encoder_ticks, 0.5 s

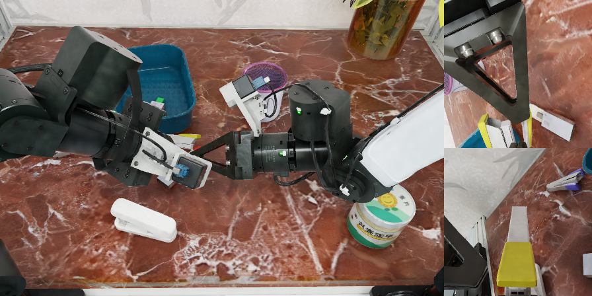R joints 47 94 26 51 -33 38, 195 43 130, 14 96 -24, 65 -27 -71, 17. L joints -49 56 38 -28 4 76, 185 79 155, 41 -56 -72, -65 38 -66, 0. Camera -164 24 571, 65 -2 -76, -1 -100 2
2587,3116,2339,2632,1675,2480,17,1492,2686,2480,1730,2088,2914,0

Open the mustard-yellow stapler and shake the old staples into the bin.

2587,3116,2337,2634,1678,2482,0,1507,2724,2465,1800,2075,2908,0
